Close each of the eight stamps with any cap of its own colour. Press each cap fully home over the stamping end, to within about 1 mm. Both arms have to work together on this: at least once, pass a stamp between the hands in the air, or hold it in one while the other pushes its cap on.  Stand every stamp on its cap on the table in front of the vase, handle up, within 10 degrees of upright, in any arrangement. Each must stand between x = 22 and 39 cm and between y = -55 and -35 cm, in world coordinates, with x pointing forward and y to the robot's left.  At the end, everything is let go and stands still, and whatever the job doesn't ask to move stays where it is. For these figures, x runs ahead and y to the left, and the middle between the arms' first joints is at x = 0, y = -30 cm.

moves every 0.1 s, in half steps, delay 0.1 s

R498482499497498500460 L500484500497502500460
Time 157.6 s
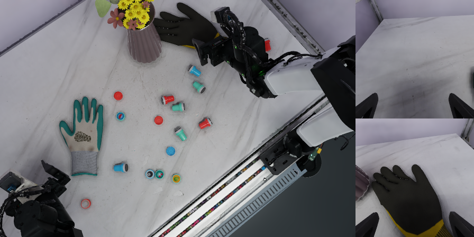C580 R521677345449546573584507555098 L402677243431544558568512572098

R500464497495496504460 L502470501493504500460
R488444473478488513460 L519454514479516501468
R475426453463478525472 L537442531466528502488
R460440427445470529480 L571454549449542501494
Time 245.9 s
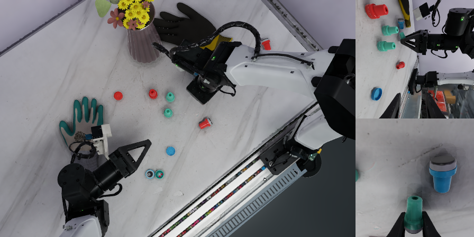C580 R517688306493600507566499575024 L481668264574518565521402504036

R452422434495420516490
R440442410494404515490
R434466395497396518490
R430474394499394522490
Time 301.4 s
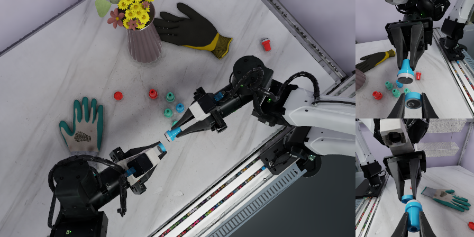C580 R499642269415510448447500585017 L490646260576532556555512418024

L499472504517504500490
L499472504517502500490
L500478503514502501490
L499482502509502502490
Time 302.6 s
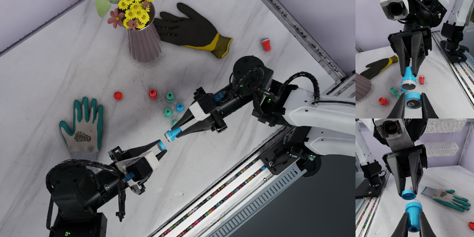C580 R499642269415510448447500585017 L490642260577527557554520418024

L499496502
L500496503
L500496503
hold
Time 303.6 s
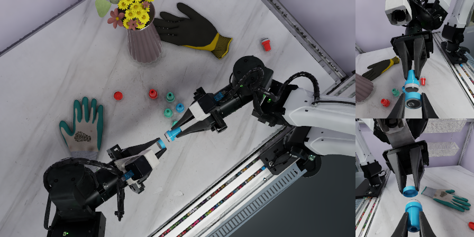C580 R499642269415510448447500585017 L490639262577527558554521418024

L515520514494498501490
L518522516494498501490
L517518518
L514514518
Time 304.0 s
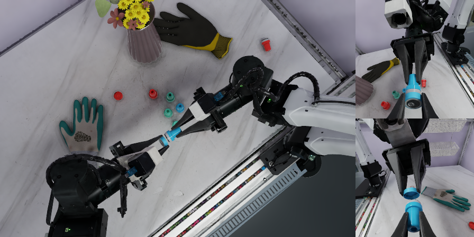C580 R499642269415510448447501585017 L492640263578527557553521418024

L505514516
L502514514
L499518512
L496524509
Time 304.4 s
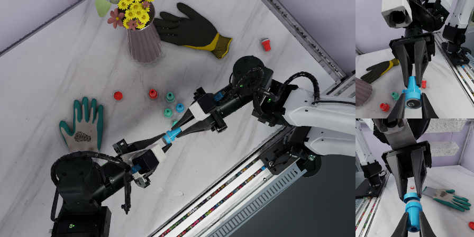C580 R499642268416510447447501585017 L493640264578527557553521418024

L496526509500498493490
L498528506505500486490
L504526505513504472490
R500496500 L507518508519506464490
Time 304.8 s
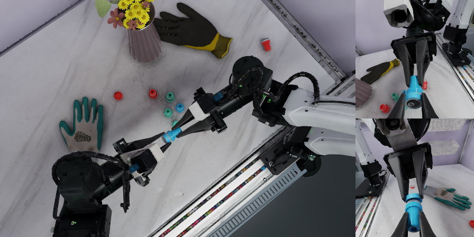C580 R499643269415511448448502585017 L493642264579523557553521418024

R500494500 L511504508524508458490
R498488499504498505490 L513490510528508456490
R498486496504496505490 L512482507523504467490
R499486492504494505490 L510478503514500478490
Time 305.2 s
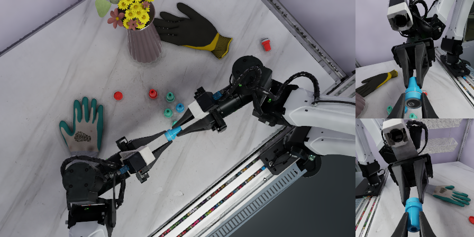C580 R499644270415512449449504586017 L494645266584502554552519417024

R500484490504494508490 L508480499507498488490
R500488490504494505490 L508484499506498492490
R499494492 L508492499504496495490
R499500492 L509498502
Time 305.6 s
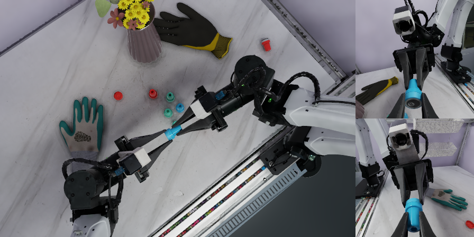C580 R499642270414510449449499586017 L494642266585495553553520417024

R499504492498496496490 L509500502
R500504493496496495490 L509502502
R500506493496496495490 L509504502
R499506494496498495490 L508504503
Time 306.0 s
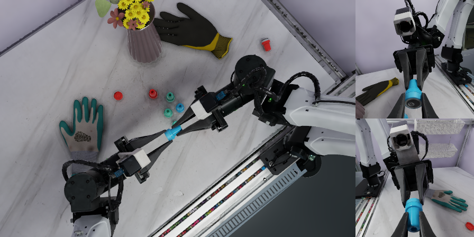C580 R499641269415509448448499585017 L494642266584494554554520418024

R499506494 L508504503
R499506494 L508504503
R499506494496498495490 L508504503
R499506494 L508504503
R499506494 L508504503
R499506494 L508504503500498500514
R499506494 L508504503500498500514
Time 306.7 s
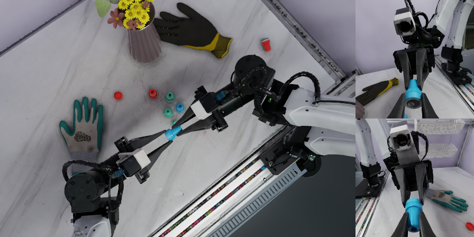C580 R499641269415509448448499585017 L494642266584494554554520418025

R498506496 L506504505498498499511
R496502512 L494508505
R495500516501506498490 L488508506
R496500515500506500490 L489508504
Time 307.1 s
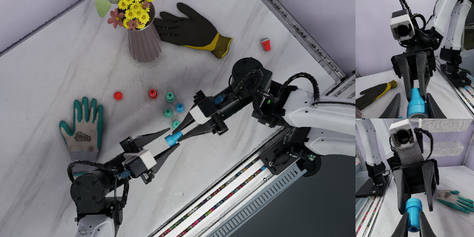C580 R499642266417510444444501583017 L497641266585493553553521418037

R496500512 L490506503
R498502509 L494506501
R498500506 L480506487494500501510
R499498504 L464508475493498500510
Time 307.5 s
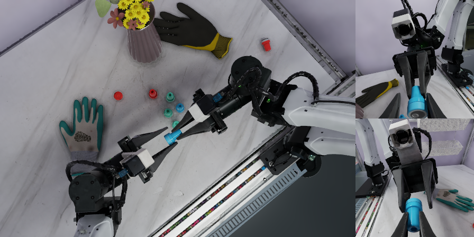C580 R499642267417511445445502584017 L495642266584493554554520418039

R508496513496508495490 L471516475478494503506
R518496519488512486490 L490518477466492505500
R522506544469528461490 L520524490458492513500
R520516566452544441490 L535544507448488519500
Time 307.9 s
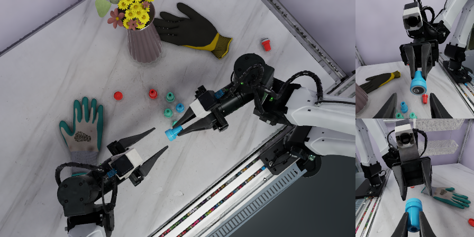C580 R500642270415512449450505586017 L490643265580499560559512420046

R510540586437556424490 L551566521441488528500
R507562593427562414490 L557574528437486537500
R509582594423568409490 L555578529435486549500
R513592592422572408490 L557580528435488559500
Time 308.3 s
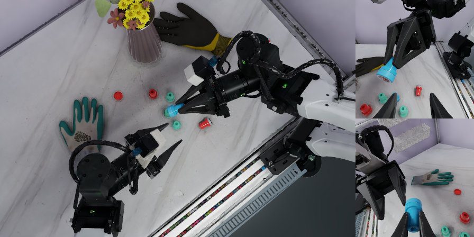C580 R500642282409524466475532591017 L497648268577520561562499422046

R524594588428576410490 L553590525436494567500
R532594584432580411490 L550602517436498572500
R544590578438582413490 L540604507440504572500
R553588573442586414490 L536594499446510572500
